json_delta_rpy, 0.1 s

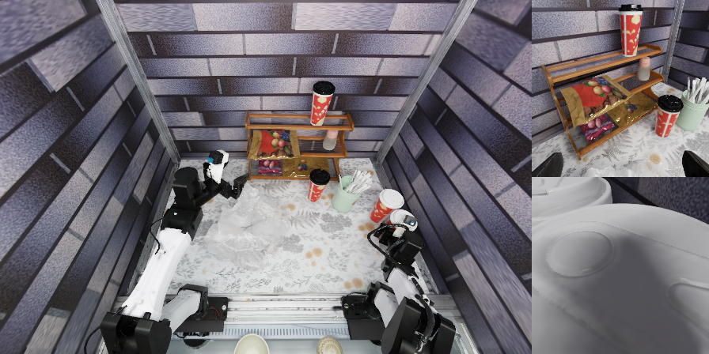R 253 -450 107, 80 -45 -41, -49 -87 0, 94. L 340 168 371, 78 -61 -13, -62 -79 0, 95. Camera -125 69 899, 64 0 -77, 0 -100 0

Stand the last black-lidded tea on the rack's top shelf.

{"right": {"position": {"x": -11.4, "y": 7.4, "z": 6.0}, "rotation": {"roll": 0.4, "pitch": 0.8, "yaw": 0.0}, "grip": 1.00}}
